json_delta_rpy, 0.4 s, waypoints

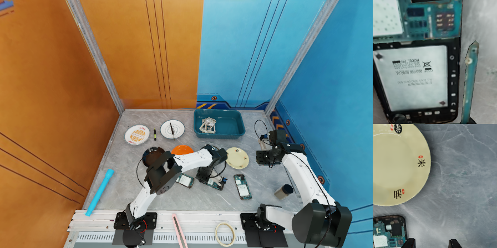R 256 -325 142, 32 0 -95, 0 -100 0, 27. L 206 -31 26, -3 7 -100, -89 44 6, 47. Camera -125 64 874, 65 0 -76, 1 -100 0

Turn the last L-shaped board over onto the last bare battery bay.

{"left": {"position": {"x": 5.7, "y": 2.8, "z": -1.1}, "rotation": {"roll": -2.6, "pitch": -1.1, "yaw": 0.2}, "grip": 0.44}}
